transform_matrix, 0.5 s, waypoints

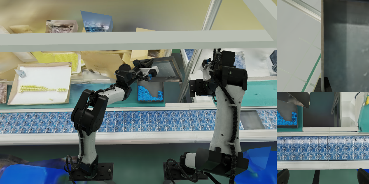R 273 -281 284, 44 -1 -90, -1 -100 1, 94. L 489 -76 258, 65 -74 15, -27 -41 -87, 2. Camera -134 -6 866, 57 0 -82, -1 -100 -1
right matrix: 0.899 -0.007 0.438 0.273 -0.002 -1.000 -0.010 -0.281 0.438 0.008 -0.899 0.284; gripper: 0.094
left matrix: -0.706 -0.270 0.655 0.489 -0.528 -0.415 -0.741 -0.076 0.471 -0.869 0.151 0.258; gripper: 0.002

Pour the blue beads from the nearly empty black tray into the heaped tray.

left matrix: -0.872 0.117 0.475 0.434 -0.486 -0.317 -0.815 -0.097 0.055 -0.941 0.333 0.256; gripper: 0.000
